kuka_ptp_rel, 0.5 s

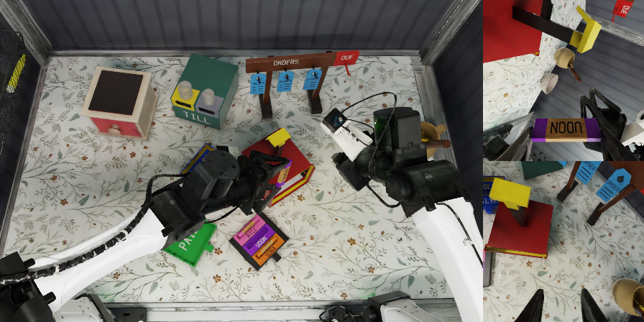R joints 11 72 70 -51 -6 -31, 316 -218 239, 56 23 -80, 64 -73 23, 33. L joints -51 87 60 2 11 -106, 270 -82 230, 40 -82 -41, 50 -18 85, 63. Camera 1 2 928, 40 -1 -92, -1 -100 1

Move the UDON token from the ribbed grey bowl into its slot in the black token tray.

R: PTP_REL {A1 0.12, A2 10.14, A3 7.36, A4 -7.65, A5 15.34, A6 -7.51}
R: GRIP(33.6)
L: PTP_REL {A1 -1.77, A2 7.39, A3 13.25, A4 -27.16, A5 -1.09, A6 1.93}
L: GRIP(52.2)
